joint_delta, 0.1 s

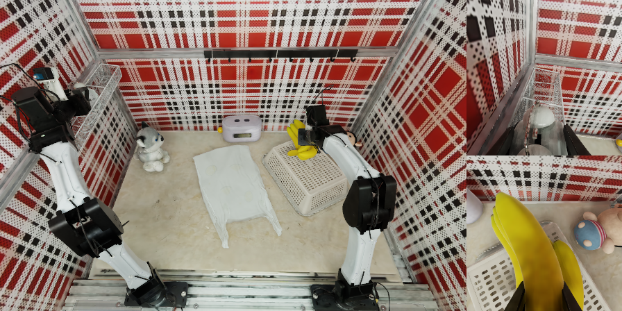R joints 9 117 107 -40 12 7, 547 -250 196, 65 -11 -75, -7 -99 8, 32. L joints 35 105 115 -15 29 -2, 492 550 463, 99 9 -9, 10 -99 8, 52. Camera -104 40 893, 62 2 -78, 2 -100 -1

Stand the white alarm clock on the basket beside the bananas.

R500487443560495498468 L511509539548518458459
